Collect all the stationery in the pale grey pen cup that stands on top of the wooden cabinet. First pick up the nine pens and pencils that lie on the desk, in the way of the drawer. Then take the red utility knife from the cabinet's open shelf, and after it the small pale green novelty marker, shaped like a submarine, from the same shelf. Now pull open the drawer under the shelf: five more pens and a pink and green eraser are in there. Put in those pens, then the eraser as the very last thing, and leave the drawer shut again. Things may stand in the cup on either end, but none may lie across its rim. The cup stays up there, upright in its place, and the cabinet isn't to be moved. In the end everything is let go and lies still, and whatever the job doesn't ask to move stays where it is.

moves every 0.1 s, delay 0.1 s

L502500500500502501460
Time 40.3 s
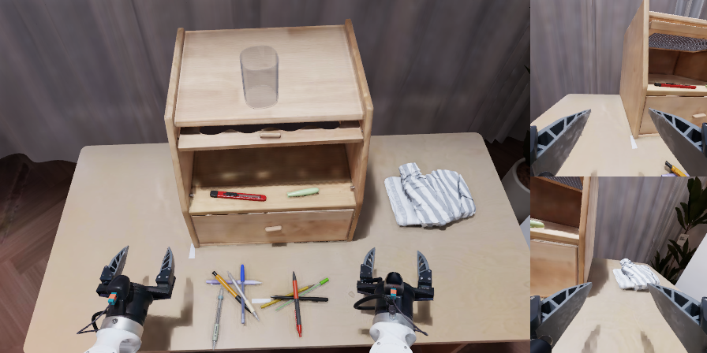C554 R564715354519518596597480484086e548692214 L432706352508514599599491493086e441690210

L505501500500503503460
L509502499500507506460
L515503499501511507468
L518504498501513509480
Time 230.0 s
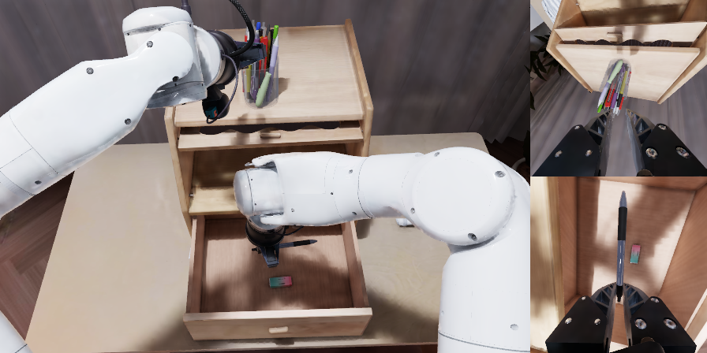C554 R492707353492599512519513403008e555599314 L482616394519562576403525504017e410593296

R515466504506507509492 L500516481492492494500
R517466504506507510492 L500518480491492494500
R516467504506507510492 L502516481492493494500
R516467504506507510492 L500517482493492494500
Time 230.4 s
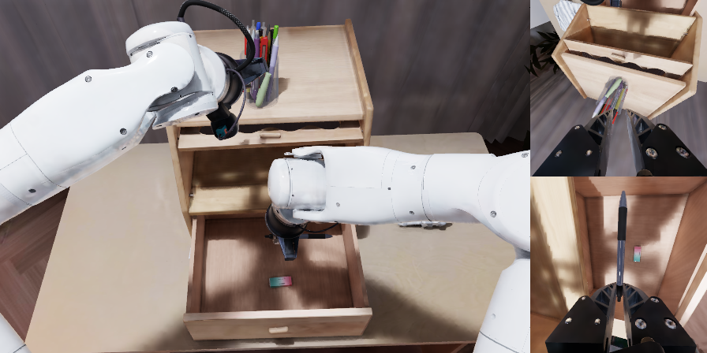C554 R499695354481596520507522403008e572594307 L482622386516569571406533489017e409594296

R517466504507508511492 L500519481492492494500
R516467505507508510492 L500518482492493494500
R516467503506507510492 L500518483492493494517
R517465504507507510492 L500520483491492494517
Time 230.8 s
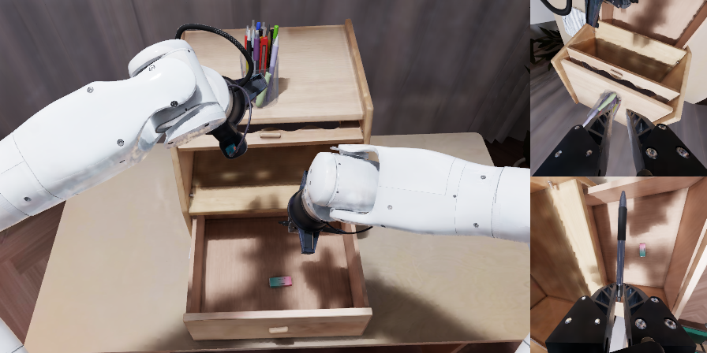C554 R506681355469590531491529405008e589594296 L483630378515576564413541473023e407596296

R517467505507507510492 L500519485492492494510
R514466506506508510492 L500521486492492494500
R512463508507509511492 L499525485491491493500
R509466508507507510492 L499522487492493494500e497500497
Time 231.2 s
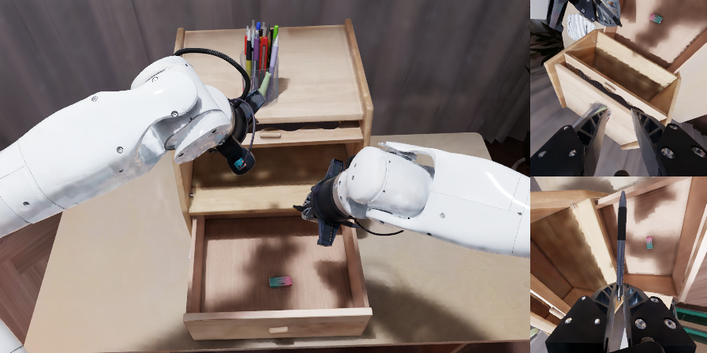C554 R513669357461582542475534409008e600596287 L483639372515582556422544457033e406597296

R502467509506507510492 L499522488492493495500e497499497
R497463513507508510492 L498522488492491494500
R497466512507507509492 L499521488492492494500
R494467513506507509492 L499522489492493494500
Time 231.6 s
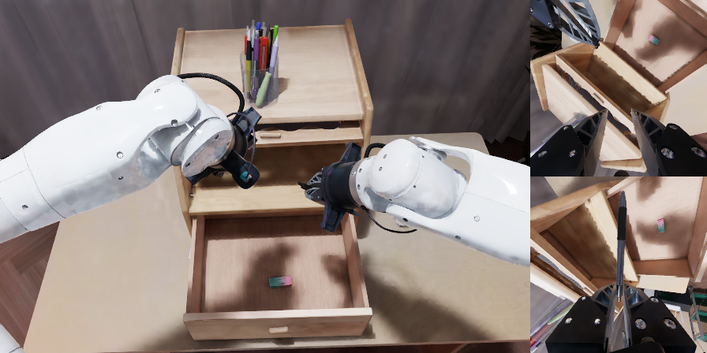C554 R513657361455573552461536415008e605599281 L483648367516586548431545443033e405599296

R491465515507507510492 L499523488492492494500
R491465516507507509492 L499523488492492494500
R491466515506508509492 L500523488492492494500
R490464516507508510492 L501524488492492494500
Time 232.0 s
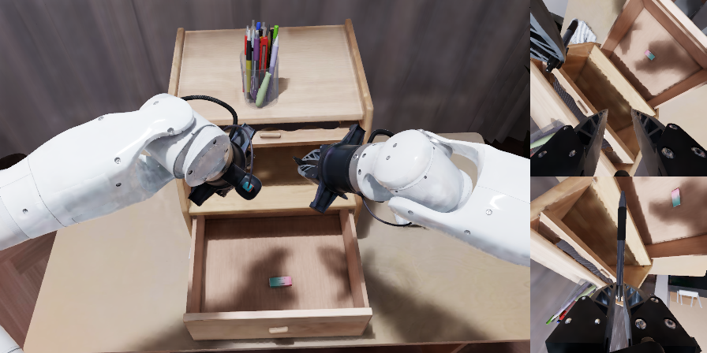C554 R509645366452562562447536423008e606599281 L483657362519590540443543430033e403603296

R490466515507506509492 L501523489492493494500
R491466515506507509492 L502523490492492494500
R490464516506508509492 L504524492492491493500
R490466514507507509492 L506523492492492494500
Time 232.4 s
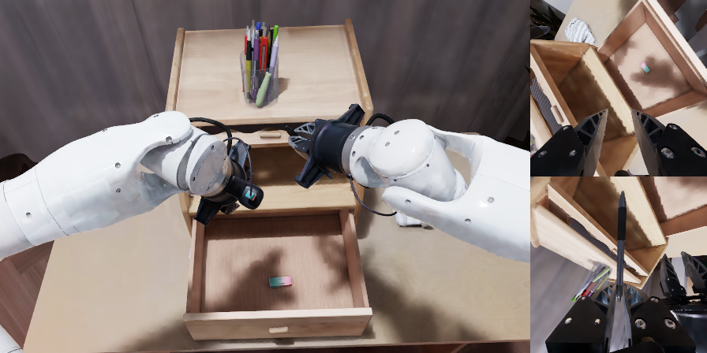C554 R506633371451552570436533431008e605598282 L483666358523592533454540421033e401607297

R490466514507507509492e495500509 L506523493492492494500
R490466515506507509492e493499511 L509523494492492493500
R490466514506507509492 L508523494492492494500
R490466514506507509492 L508523495492492494500
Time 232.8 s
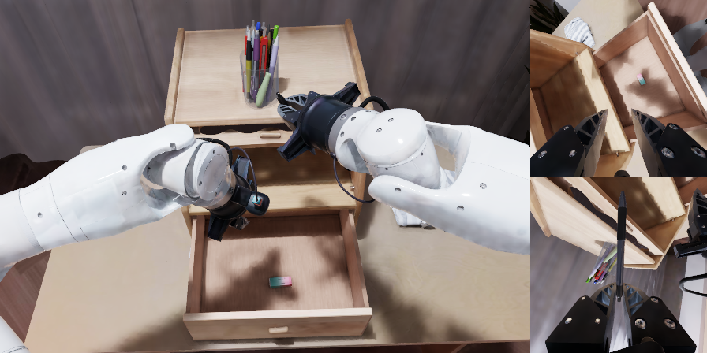C554 R502621377453539579425529441008e602597285 L487675355528593525467534412033e401613299

R489465515507507510492 L509523495491492493500
R490467514506507509492 L508523495492492494500
R490470517506507509492 L509523495492491494500
R489468521507508510492 L510525494491491493500
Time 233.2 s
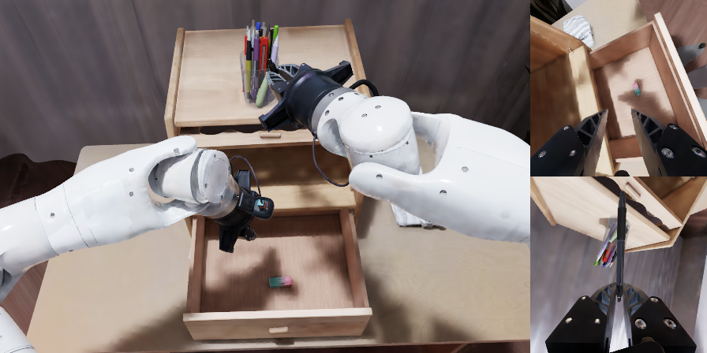C554 R498609383457527586415522451008e597594290 L490685352534592518481525405033e401620300

R490475519505507509492 L508523495492492494500
R488479522506507509492e481502520 L508522495492492494500
R488480528506508510492e477505524 L509523495492491493500
R488485526505506509492 L508523495492492494500
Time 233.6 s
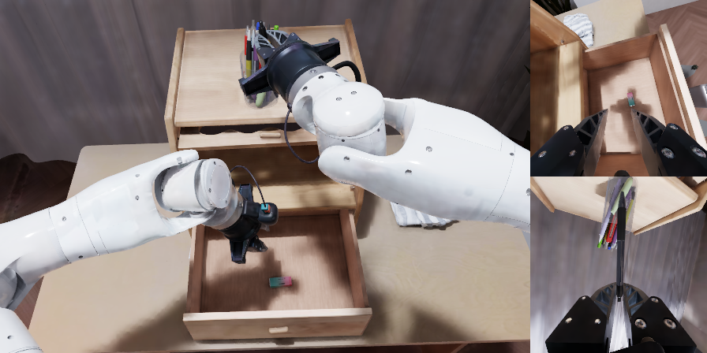C554 R494599392464514592408513463008e589593296 L494694350541591511494515401033e401628301

R490484526506506508492 L507527495492492495500
R490485527505507508492 L508532496492492494500
R492489520504505506492 L506526496494494496500
R494491512503503504492 L503526498497496497500
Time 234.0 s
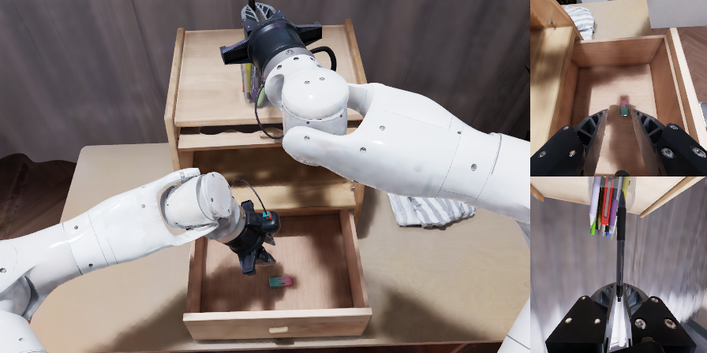C554 R489595404472503596404503472008e580595304 L498707347547588506507503400033e402638301

R497492509502503503492 L503530500498497498500
R497492507502502503492 L501535497497497498500
R498494504 L501521499
R499495502 L499518499e503502502
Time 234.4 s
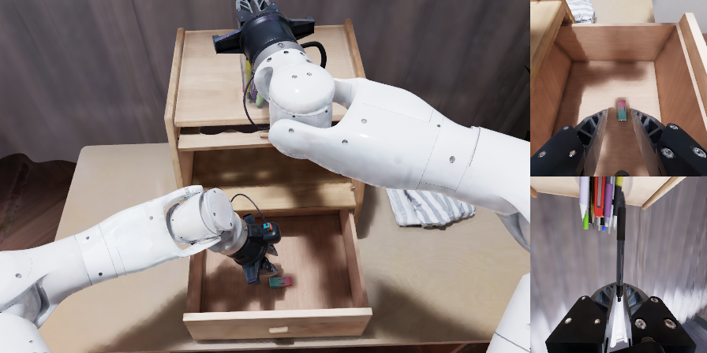C554 R489594407474501597403500474008e576595306 L499716347550587505510501400033e403643301

R499495500 L500518501e504502503
R500495499 L498519501
R500495499 L499515502
R500495499 L499513501
